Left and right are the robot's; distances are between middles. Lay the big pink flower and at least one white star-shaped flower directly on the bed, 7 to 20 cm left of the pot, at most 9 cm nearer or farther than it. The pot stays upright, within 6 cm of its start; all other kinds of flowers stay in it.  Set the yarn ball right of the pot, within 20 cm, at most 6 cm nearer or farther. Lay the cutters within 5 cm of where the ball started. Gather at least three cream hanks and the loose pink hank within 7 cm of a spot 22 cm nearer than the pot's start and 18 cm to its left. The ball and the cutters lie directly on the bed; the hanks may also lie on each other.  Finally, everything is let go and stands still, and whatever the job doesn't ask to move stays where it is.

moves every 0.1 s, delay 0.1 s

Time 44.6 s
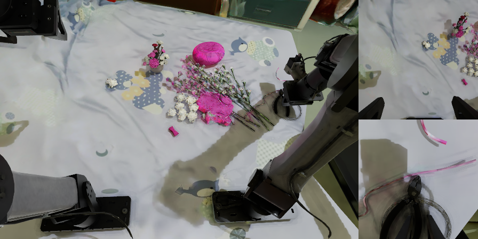C559 R591641355498597523600500507019 L434569339499590544600497507092

R499499501501500501491
R499499501501500501494
R499499501501500501495
R499499501501500501495
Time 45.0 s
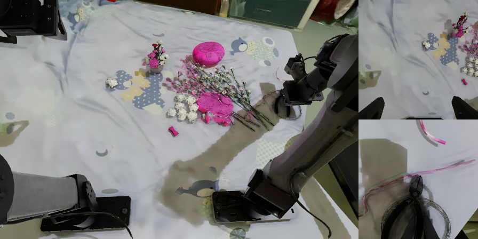C559 R591641355499597523600500507011 L434569339499590544600497507092

R499499501501500501504
hold
hold
hold
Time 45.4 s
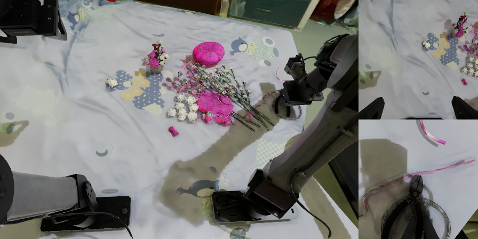C559 R591641355498597523600500507011 L434569339499590544600497507092

hold
hold
hold
hold
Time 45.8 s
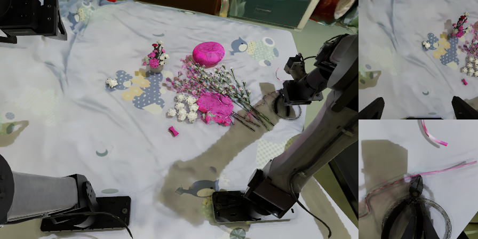C559 R591641355497597524600501508011 L434569339499590544600497507092

hold
R498494497498500501500
R496488493497500502500
R499476497498500500500
R502464503501500499500
R504466506503500498500
